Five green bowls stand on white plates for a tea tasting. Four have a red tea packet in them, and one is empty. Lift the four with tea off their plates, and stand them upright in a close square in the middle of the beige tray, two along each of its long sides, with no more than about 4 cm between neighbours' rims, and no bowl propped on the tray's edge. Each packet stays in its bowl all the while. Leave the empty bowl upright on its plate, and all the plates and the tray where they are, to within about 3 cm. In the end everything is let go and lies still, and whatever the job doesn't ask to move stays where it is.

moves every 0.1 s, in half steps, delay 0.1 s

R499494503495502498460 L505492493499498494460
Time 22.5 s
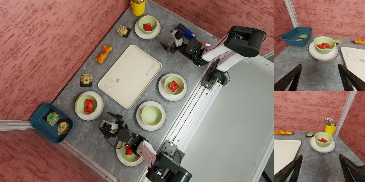C578 R541705376428515568567488573092 L450711252417531546547494588092

R498488505490506498460 L509484487497498488460
R493476523478512495460 L528476457495494471460
R485468543466520494476 L543474433492492455477
R482480569450530489486 L560488404487488437485
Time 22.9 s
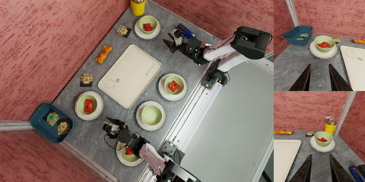C578 R539702377429519568568490573038 L453706249418536545545493589040

R488506581436536478500 L580516390481490420500
R495536587425538470500 L599550383476492405500
R499554580420538468500 L616566382476494396500
R502572572417538467500 L626566383478494395500
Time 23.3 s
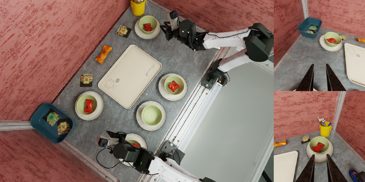C578 R533693394444541571580507559030 L459701228430563532531486594031

R503576565415538468500 L634556386482496400500
R505570556419536470500 L633546393485498405500
R507562548425534474500 L632542401487500409500
R513560531433530477500 L622538417491504418500
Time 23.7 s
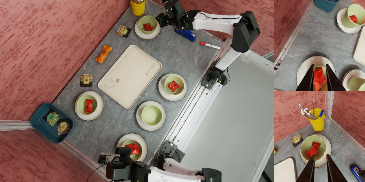C578 R529699409462571560590515540030 L473707208461590520514485598031

R514560520439526479500 L610530429494504427500
R516556506448522481500 L591526449497506439500
R515550499456520483500 L574522460496506451500
R518540491467514487500 L552516475496506464500
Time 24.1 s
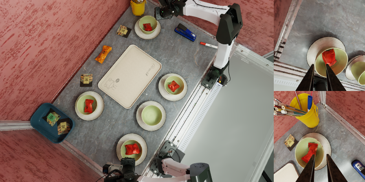C578 R528706414474586544595516526030 L484712197491598516508484598031

R515530490476512492500 L537512484497504475500
R514520491486508494500 L525502492499504485500
R509510496491506495500 L518498496499502489500
R504506500495504498500 L516496497500500491500
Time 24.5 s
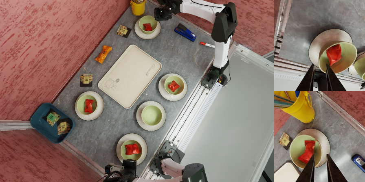C578 R530709413478590537597514521030 L487714195498599515508486599031

R503504501 L515494499501500493500
R502504504 L515494499501500493500
R502504504 L515494499503500492500
R502504504 L511494499501500493500
